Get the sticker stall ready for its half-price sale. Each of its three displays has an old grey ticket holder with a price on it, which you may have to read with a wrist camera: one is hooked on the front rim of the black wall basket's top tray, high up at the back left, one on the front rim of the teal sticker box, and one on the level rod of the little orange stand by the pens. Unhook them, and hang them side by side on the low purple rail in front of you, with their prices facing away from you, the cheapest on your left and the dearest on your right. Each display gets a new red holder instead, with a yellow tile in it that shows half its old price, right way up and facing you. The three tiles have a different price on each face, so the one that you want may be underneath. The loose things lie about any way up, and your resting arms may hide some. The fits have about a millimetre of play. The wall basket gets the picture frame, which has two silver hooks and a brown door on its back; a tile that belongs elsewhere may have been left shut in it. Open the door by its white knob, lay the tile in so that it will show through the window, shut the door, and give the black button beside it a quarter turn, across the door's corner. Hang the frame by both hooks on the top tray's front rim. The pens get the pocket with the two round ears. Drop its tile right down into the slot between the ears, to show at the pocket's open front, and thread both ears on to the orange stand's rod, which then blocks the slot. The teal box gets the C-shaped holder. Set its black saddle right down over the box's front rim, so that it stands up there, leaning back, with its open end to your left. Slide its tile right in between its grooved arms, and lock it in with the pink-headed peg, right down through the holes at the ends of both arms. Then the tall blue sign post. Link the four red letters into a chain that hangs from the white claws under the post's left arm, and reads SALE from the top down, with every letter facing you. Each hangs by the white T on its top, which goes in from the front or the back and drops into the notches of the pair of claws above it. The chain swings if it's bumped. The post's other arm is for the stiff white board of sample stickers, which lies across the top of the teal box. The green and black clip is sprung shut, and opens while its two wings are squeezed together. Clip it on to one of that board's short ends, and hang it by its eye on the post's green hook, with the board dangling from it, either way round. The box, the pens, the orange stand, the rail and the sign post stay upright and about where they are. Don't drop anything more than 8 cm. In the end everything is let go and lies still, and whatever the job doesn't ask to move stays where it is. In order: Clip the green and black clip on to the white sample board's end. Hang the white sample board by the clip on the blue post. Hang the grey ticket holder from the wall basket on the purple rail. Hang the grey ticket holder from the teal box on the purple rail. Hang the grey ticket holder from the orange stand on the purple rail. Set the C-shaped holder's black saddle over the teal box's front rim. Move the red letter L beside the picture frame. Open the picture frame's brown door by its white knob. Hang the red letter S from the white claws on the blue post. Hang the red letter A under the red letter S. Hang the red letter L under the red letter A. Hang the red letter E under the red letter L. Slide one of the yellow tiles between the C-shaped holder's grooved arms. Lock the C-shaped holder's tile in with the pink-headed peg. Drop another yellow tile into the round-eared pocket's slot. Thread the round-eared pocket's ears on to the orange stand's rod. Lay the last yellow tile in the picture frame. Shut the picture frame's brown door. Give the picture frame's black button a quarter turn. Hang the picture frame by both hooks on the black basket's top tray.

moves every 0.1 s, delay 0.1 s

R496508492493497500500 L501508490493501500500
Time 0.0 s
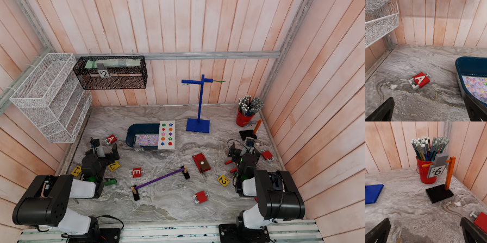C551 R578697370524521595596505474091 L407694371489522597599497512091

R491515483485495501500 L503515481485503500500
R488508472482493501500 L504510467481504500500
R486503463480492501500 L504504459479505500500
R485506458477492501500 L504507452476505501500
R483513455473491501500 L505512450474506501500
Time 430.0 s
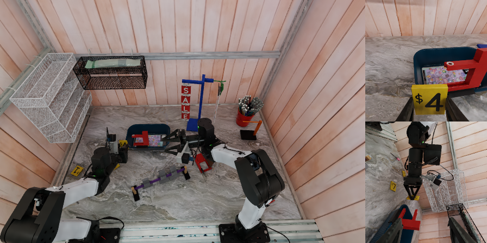C551 R482667353401506486490406532060 L429694371512537592599493490039

L492502525505489507500
L497496522506493504500
L503494519507496503500
L505494516506497502500
L508496516505498501500
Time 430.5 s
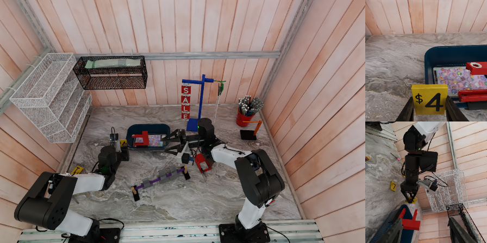C551 R482667353401506486490406532060 L427698376500537593600499500039

L505495513505498501500
L505494510504498501500
L506493509504498501500
L509493508504498500500
L509495508503498500500
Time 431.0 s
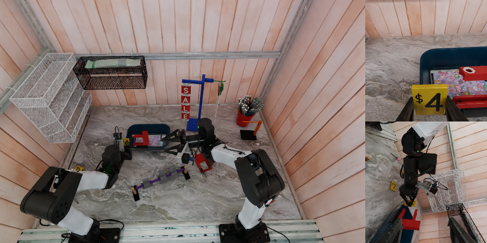C551 R482667353401506486490406532060 L430698378500536593600500500039

L508496507503498500500
L504496508503497500500
L502496508502497500500
L500496508502497500500
L500496507502498500500
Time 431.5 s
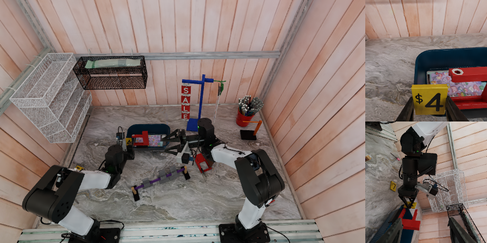C551 R482667353401506486490406532060 L432698378500535594600501500039

L500498506
L500498506
L500498505
L500498503
L500498502
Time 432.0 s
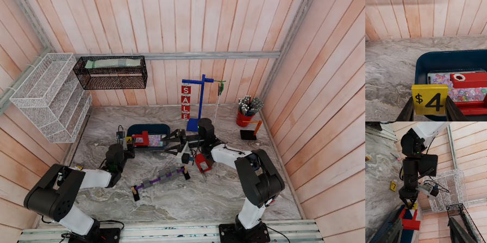C551 R482667353401506486490406532060 L432697380498534594600501501039

hold
hold
hold
hold
hold
